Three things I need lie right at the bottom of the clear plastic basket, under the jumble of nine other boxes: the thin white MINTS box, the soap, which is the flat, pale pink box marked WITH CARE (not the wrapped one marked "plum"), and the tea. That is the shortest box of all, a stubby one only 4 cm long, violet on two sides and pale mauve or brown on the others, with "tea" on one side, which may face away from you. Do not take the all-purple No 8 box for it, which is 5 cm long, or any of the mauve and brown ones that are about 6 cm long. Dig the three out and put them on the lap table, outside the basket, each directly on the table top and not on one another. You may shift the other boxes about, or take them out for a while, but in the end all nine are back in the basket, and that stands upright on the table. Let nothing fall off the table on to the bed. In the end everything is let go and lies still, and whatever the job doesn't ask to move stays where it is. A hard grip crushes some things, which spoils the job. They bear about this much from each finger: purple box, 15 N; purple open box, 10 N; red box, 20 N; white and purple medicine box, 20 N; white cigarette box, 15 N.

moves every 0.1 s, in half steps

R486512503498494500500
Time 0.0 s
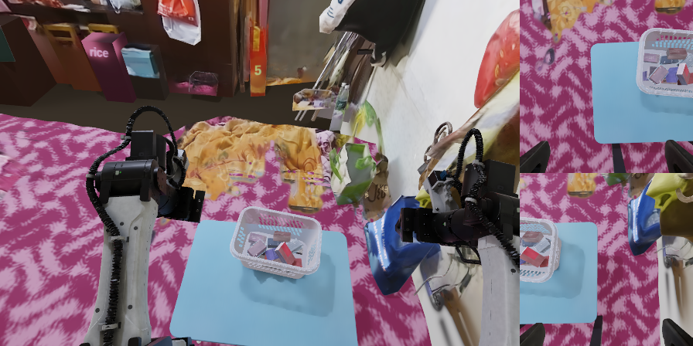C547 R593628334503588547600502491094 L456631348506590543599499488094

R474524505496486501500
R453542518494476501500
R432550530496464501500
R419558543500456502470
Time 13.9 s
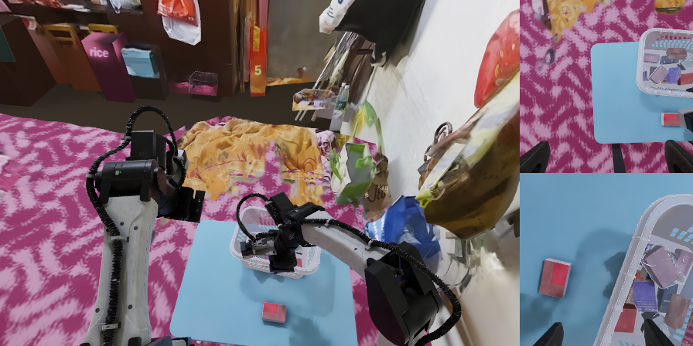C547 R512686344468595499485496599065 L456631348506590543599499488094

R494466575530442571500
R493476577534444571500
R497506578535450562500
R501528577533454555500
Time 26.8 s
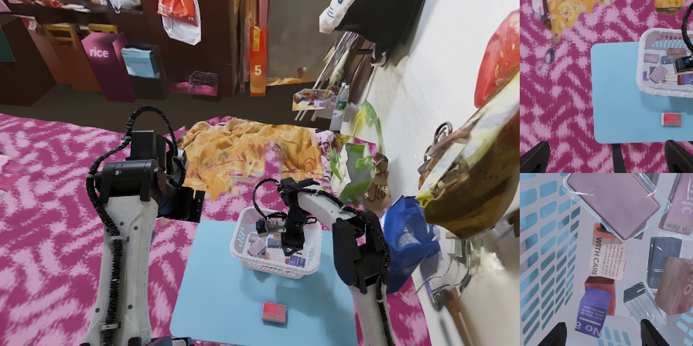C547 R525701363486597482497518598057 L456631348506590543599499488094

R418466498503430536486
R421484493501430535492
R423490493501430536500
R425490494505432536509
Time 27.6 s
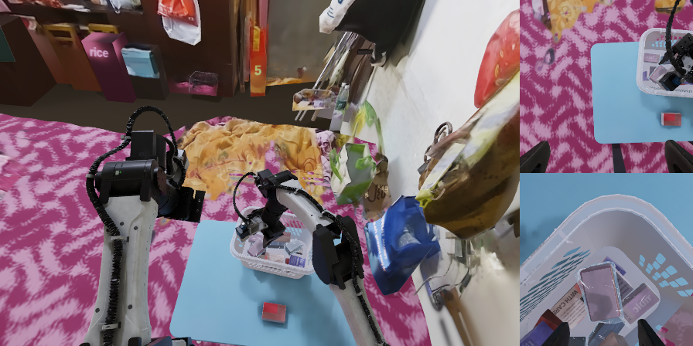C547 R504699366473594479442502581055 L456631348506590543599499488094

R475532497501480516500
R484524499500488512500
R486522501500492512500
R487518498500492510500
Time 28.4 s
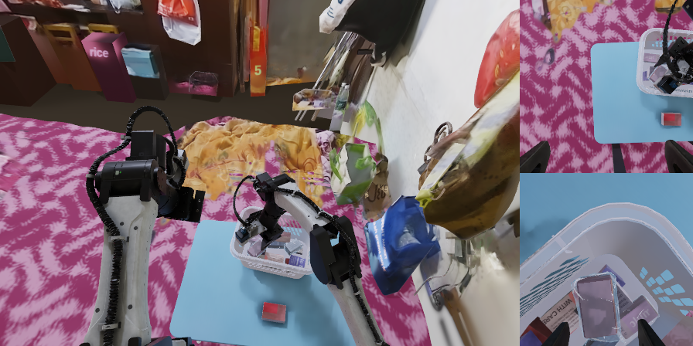C547 R502702366470593477437499577055 L456631348506590543599499488094

R492506502501498506500
R494504501
hold
hold
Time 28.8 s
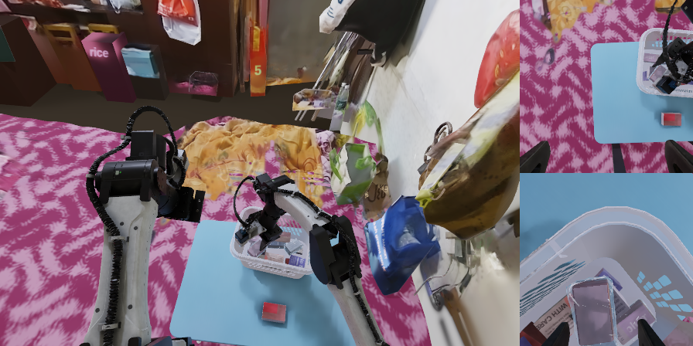C547 R501703366468592477436497577055 L456631348506590543599499488094

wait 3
R505514495495498497500
R508528490491498494500
R510540488489498494500
R509538486489498494500
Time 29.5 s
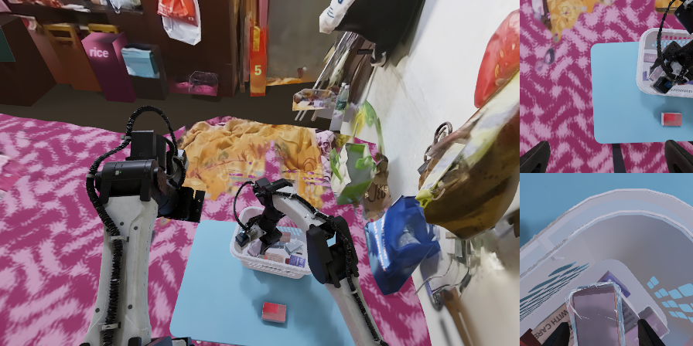C547 R502708365470592473435501576055 L456631348506590543599499488094

R506516491493498495500
R505500495
R504494497
R504492497
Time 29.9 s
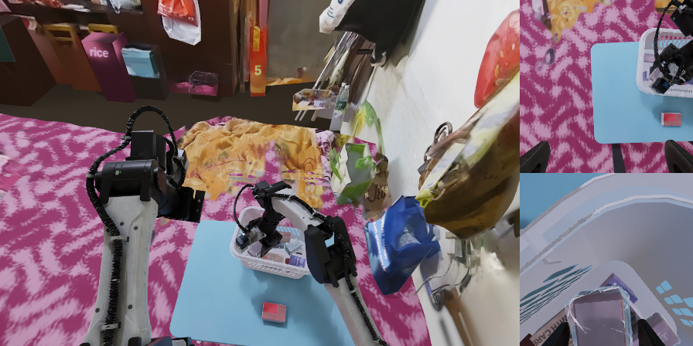C547 R502711364471591472435503576055 L456631348506590543599499488094

R504492497
R504492499
R504492499498500498468
R504494497498500498468
R505498495498500498483
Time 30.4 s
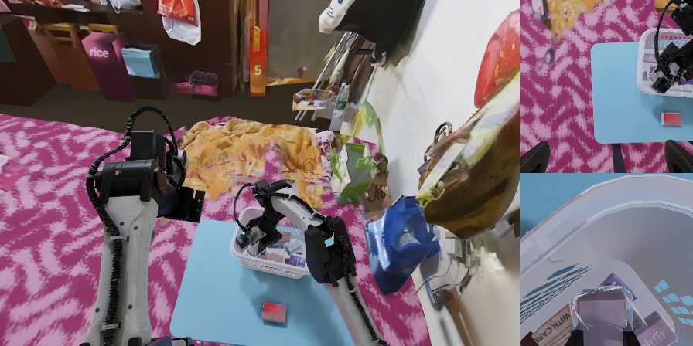C547 R502710364471591471435504576028 L456631348506590543599499488094

R504500497
R502502500
hold
R501488504502500502506
R498474509507500503500
R496458511509502504500
R493442516513502506500
R483430548522528508500
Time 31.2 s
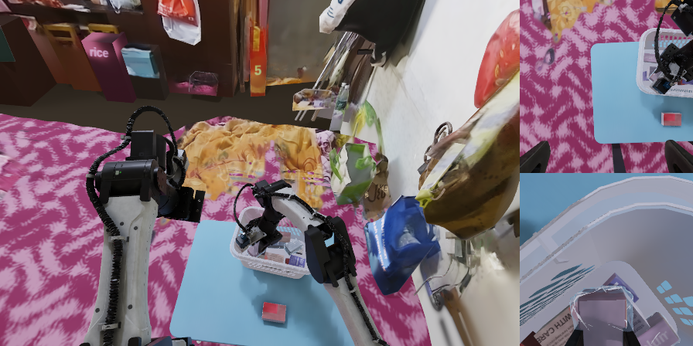C547 R502709364472591471435504576028 L456631348506590543599499488094

R474420583531554510500
R477418592531572514500
R489426588531580514500
R499440580525582515500
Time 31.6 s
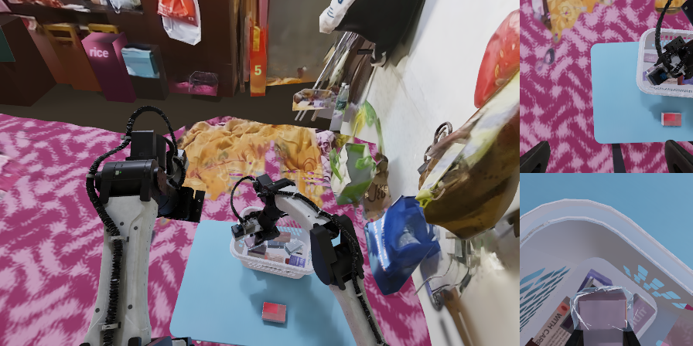C547 R500704369464592485458499591028 L456631348506590543599499488094

R503448585526584517500
R506456591529584521500
R510460590529584523500
R510472582527576523500
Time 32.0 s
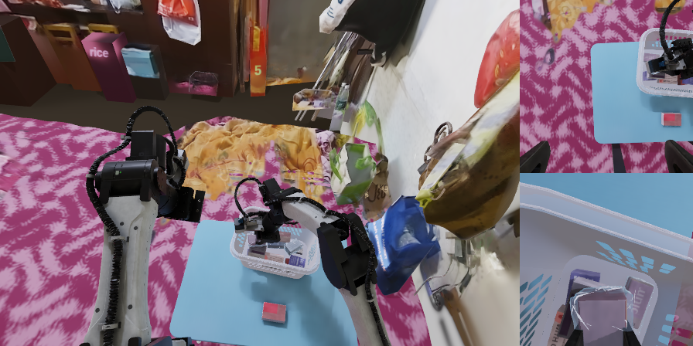C547 R503707372460592499492498600028 L456631348506590543599499488094

R510480580527570525500
R509500567525554522500
R511516557522542516500
R508512562523530514500
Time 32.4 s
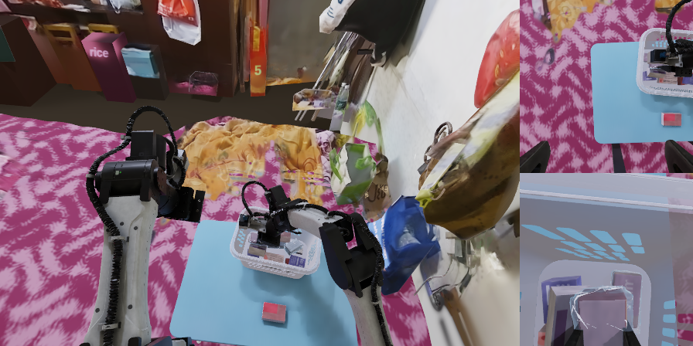C547 R505712376456589512514494599028 L456631348506590543599499488094

R505518558518522509500
R505512548515516505500
R502506542513512506500
R502492542515512505500
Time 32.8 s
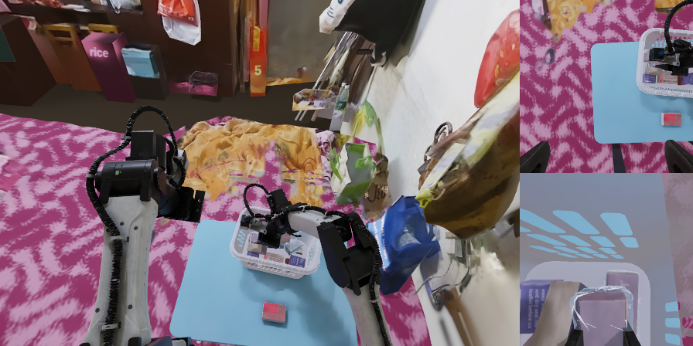C547 R505716377456589513517494598028 L456631348506590543599499488094

R502484542517512505500
R502484542517510505500
R502484540515510505500
R503486534513508506500
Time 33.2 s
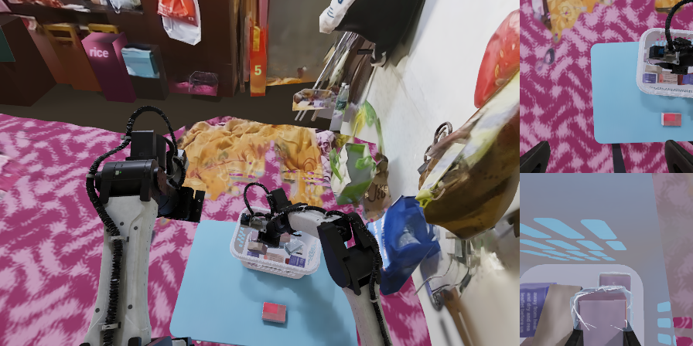C547 R505715379455588516520492598028 L456631348506590543599499488094

R502488528511506504500
R500490520509504502500
R498494509506502501500
R496496503
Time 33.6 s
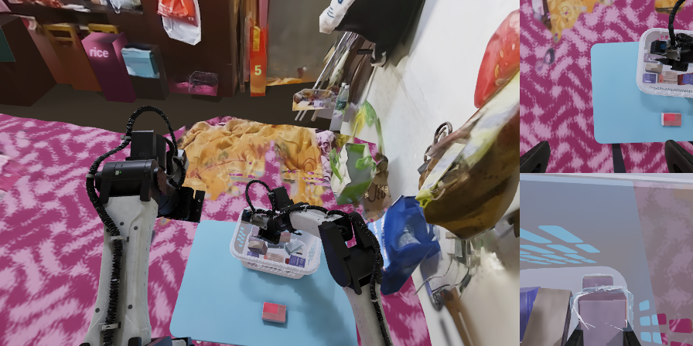C547 R506714382455587522523488597028 L456631348506590543599499488094

hold
R497496496
R497496496
R499498496
R500496498
R500496498
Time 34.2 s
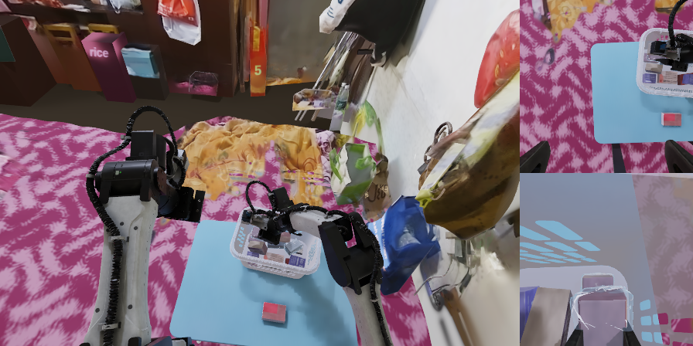C547 R506715382455587522523488597028 L456631348506590543599499488094

R498494500
R500494500
R500494500
R502506502498500500500
R502516502496500499500
R502518500
R500518498
R500518500
R500516500
R500516500496498499514
R500518498496498499513
R499502504498498500509
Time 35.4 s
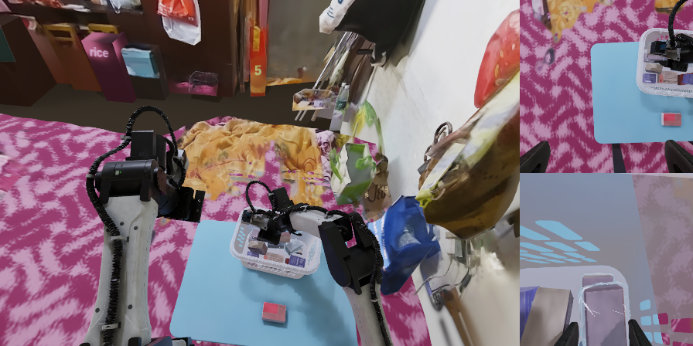C547 R506715382455587522523488597040 L456631348506590543599499488094

R496486509502498502500
R494468511505498503500
R493452514509498504500
R490416500500508508490
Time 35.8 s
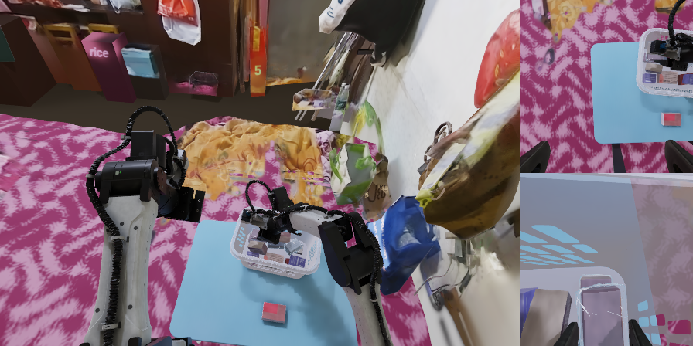C547 R506714383455587522523488597039 L456631348506590543599499488094

R487380488492518512490
R483392456488518511494
R481418432486516511500
R481476432487508507511
